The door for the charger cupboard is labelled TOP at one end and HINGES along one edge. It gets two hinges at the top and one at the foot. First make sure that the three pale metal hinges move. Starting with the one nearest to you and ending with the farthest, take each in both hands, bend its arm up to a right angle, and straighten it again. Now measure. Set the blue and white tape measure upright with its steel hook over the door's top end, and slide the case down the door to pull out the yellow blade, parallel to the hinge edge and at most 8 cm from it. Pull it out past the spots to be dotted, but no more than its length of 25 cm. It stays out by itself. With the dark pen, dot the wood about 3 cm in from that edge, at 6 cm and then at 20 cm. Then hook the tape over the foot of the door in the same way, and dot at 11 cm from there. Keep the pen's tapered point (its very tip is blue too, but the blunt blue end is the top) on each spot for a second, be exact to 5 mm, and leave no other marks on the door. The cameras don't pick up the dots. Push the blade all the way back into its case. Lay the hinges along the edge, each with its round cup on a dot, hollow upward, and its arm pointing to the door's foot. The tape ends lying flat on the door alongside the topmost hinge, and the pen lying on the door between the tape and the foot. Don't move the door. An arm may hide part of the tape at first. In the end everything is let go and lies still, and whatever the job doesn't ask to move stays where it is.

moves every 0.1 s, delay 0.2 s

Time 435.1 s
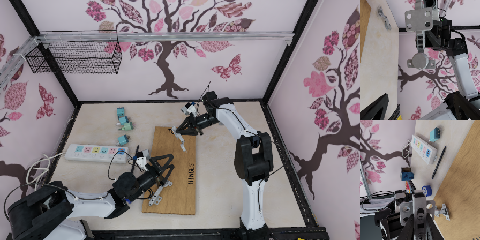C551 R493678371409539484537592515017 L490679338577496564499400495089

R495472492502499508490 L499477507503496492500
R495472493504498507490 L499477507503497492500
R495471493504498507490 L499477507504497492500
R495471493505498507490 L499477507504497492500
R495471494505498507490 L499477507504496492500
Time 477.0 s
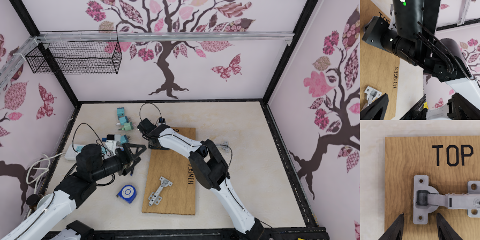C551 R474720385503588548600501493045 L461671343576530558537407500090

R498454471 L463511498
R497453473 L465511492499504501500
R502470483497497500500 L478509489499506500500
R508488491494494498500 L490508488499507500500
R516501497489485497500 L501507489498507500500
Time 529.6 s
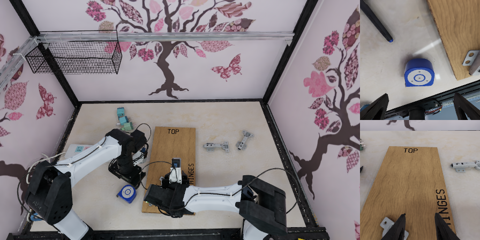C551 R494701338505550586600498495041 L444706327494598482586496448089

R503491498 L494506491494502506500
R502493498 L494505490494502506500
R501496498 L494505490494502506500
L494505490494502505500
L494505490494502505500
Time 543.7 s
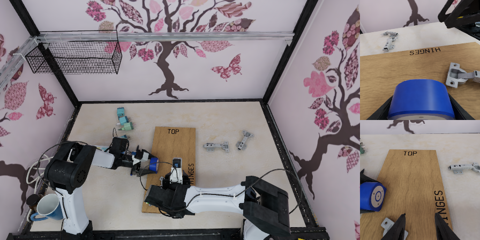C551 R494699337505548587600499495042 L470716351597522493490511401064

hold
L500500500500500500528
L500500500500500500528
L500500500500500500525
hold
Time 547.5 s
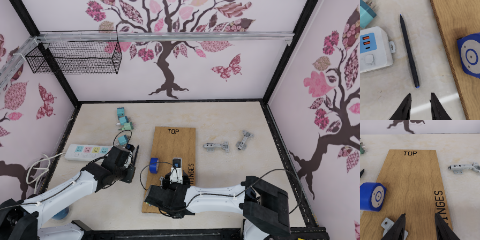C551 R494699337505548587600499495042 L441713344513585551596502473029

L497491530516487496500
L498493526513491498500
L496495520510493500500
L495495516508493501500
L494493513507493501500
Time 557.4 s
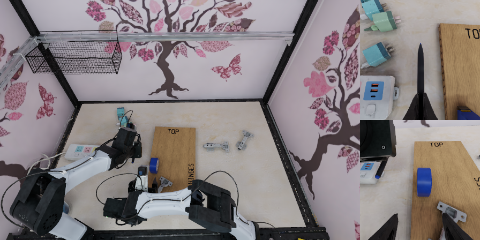C551 R463704331506550586600500493061 L448705374513579561599486497008

R507510526502502498500 L524492513468485469493
R507509518502501497500 L520492507466484469493
R504507512502500497500 L518491504464483469493
R504506506501500497500 L515489500463482470493
R505505505501500497500 L515487497462482471493
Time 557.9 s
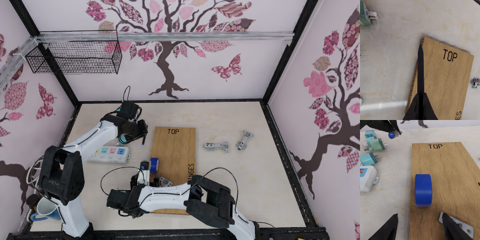C551 R464706338507549587600501491061 L457699387535586538586455524008

R506505504501500497500 L513486494461482471493
R507505504501501496500 L511484492461481471493
R507504504501501497500 L508483491459481472493
R507503504501501497500 L506482490459481473493
R507503504501501497500 L505480489459482473493
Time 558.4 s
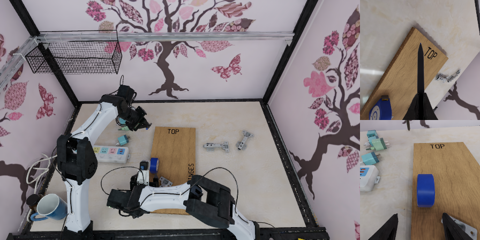C551 R463706338506549587600501492061 L461693393557581515559446560008

R507503504501501497500 L504480486457482473493
R507503504501501497500 L503481486461484476493
R507503504501501497500 L502482486464486478493
R508503504501501497500 L502486485471490484493
R508504504501501497500 L503489487478493488493
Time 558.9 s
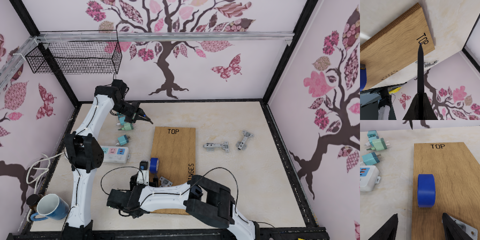C551 R463706338506549587600501492061 L461686395576565501531462587008

R508503504501501497500 L503493488484496492493
R507502504501502497500 L502495490488497494493
R507502504501502497500 L501496492491498495493
R507502504501502497500 L501498494492498496493
R507502504501502497500 L501498494492498496493
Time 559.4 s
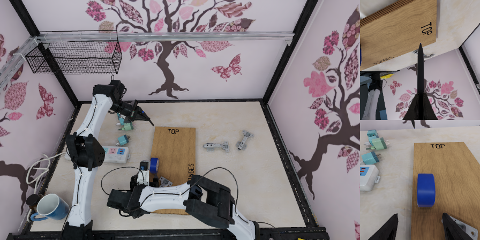C551 R463707338506549587600501492061 L461684394580560498525471592008

R507502504501501497500 L501498494493498496493
R507502504501501497500 L500498494493498496493
R507502504501502497500 L500499494493498496493
R507502504501502497500 L500496494494498496493
R507502504501502497500 L500494495494498496493
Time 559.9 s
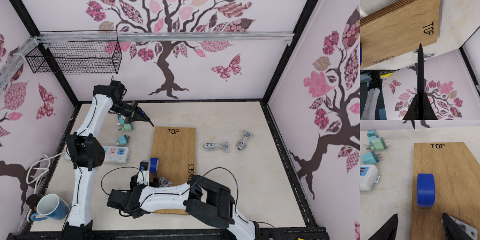C551 R463707338506549587600501492061 L461685394580559497524473593008

R507502504501502497500 L500492495495498496493
R507502504501501497500 L500491495495498496493
R507501504501502497500 L500491495495498496493
R507502504501502497500 L500492495495498496493
R507502504501502497500 L500492495496498496493
R506502504501501497500 L500492496496498496493
R507502504501502497500 L500491495495499496493
R507502504501502497500 L500489495496499496493
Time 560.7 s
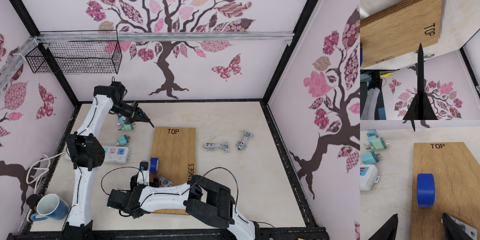C551 R463707338506549587600501492061 L461686394580559496524474593008

R506502504501501497500 L500490495496499496493
R506501504501502497500 L500497493493498497493
R506502504501502497500 L500498493493498497493
R506502504501502497500 L500498493493498497493
R506501504 L500496493494499497493
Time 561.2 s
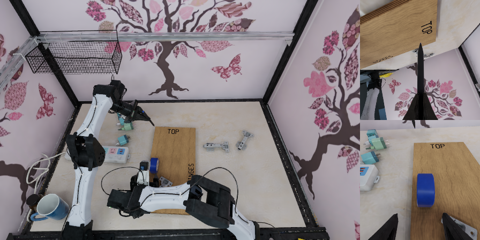C551 R463707338507549587600500492061 L461685394581559497524472593008

R506501504 L500493494495499497493
R506501505 L500493494495499497493
R506501504 L500494495495498497493
R506500504 L500497495494498497493
R506500504 L500498494494499497493
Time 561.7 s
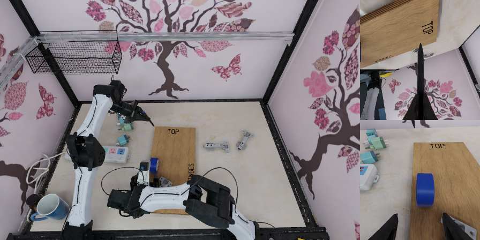C551 R464707338507549587600500492061 L461684394581559497524472593008

R506501504 L500497494494499497493
R506501505 L500497494494499497493
R509501508 L500497495495498497493
R512502512 L500498495495498497493
R512502512 L500498495494499497493
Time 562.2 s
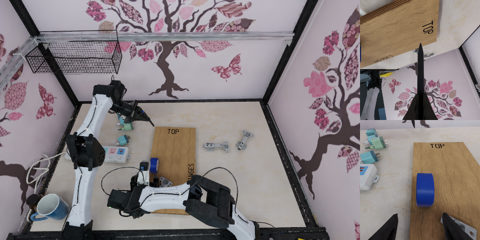C551 R464707338507549587600500492061 L461684394581559497524472593008

R511501509 L500490495496499496493
R508502515 L500489495497499496493
R508505522 L500496493494499497493
R507510529 L499497493494498497493
R503512532 L500496494494498497493
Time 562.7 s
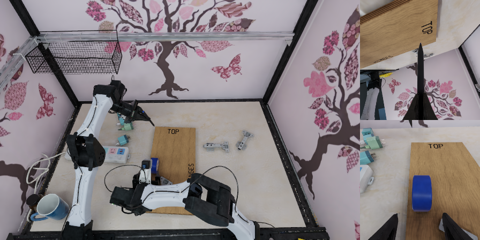C551 R466709342508548587600499491061 L461684394581559497524472593008

R500513529 L500496494494499497493
R500518525 L500490495496499497493
R501517518 L500491495497499497493
R501515512 L500497494494498497493
R500511506 L499500493493498497493
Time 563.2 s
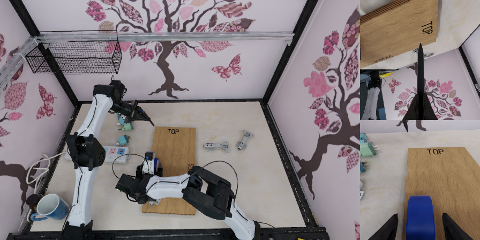C551 R467712353510546588599499489061 L461684394581559498524471593008

R501510503 L500496494495499497493
R502510502 L500491494496499497493
R503511501 L500489495497499497493
R503511501 L500490495497499497493
R504511501 L500493494496499497493
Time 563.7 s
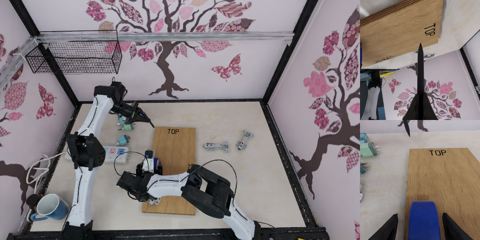C551 R466712355509546588600500490061 L461685394581559496524473593008

R504511501 L500494494495499497493
R504511501 L500494494495498497493
R504510501 L500494494495498497493
R504511501 L500495494495499497493
R503509502 L500490494496499497493
R502508502 L500489495497499497493
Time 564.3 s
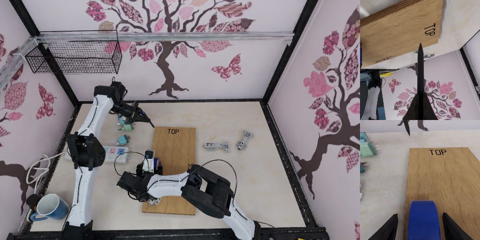C551 R466713354509546588600499490061 L461686394581559496524474594008

R502507502 L500492495496499497493
R502506502 L500495494495499497493
R502505502 L500496494495499497493
R502505502 L500496494495499497493
R502505501 L500496494495499497493
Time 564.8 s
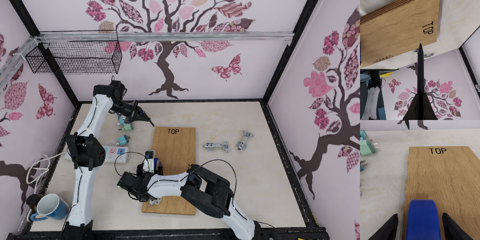C551 R467713355509547588600499491061 L461684394581559497524473593008

R502504500 L500496494495499497493
R501503499 L500496494495499497493
R501502499 L500496494495499497493
L499496494495499497493
L499496495496499498493
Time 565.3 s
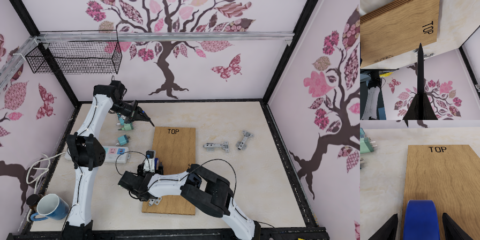C551 R467714355509548587600498490061 L462685394581558496524473593008

L499495497498499498493
L500495497
L500495498
L500491499
L500488500
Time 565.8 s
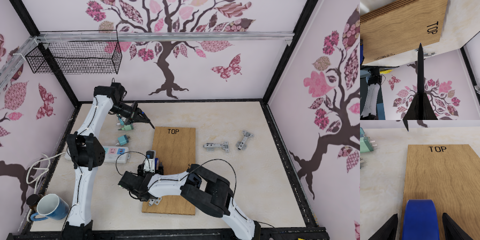C551 R467715355509548587600498491061 L461687393582557494523478595008

L500488500
R499500500500500500460 L500488500
R499500500500500500460 L500489500
R499500500500500500460 L500488500
R499500500500500500471 L500488500
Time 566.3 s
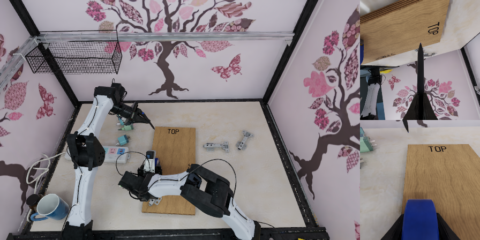C551 R467715355509548587600498491030 L461686393582557494523478595008

R499500500500500500471 L500488500
R500500500500500500471 L500488500
L500488500
L500488500
L500489500
L500489500
L500490500
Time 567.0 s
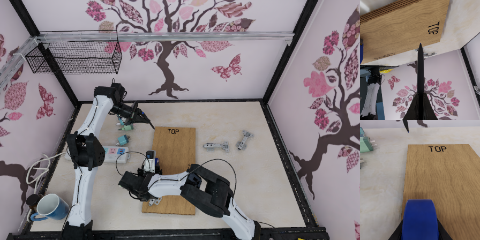C551 R467715355509548587600498491030 L461686393582557494522478595008

L500491500
L500492500
L500492500
L501492500
L501494500
L500495500
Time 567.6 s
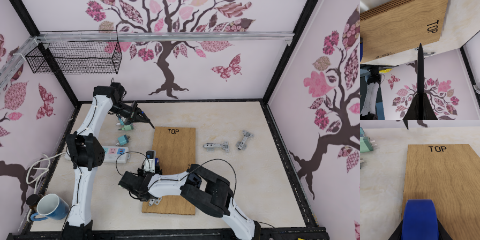C551 R467715355509548587600498491030 L461685393582556494522477595008

L501496500
L500496500
L500496500
L500497500
L500497500
L500497500
L500497500
L501497500
L500497500
L500497500
L501498500
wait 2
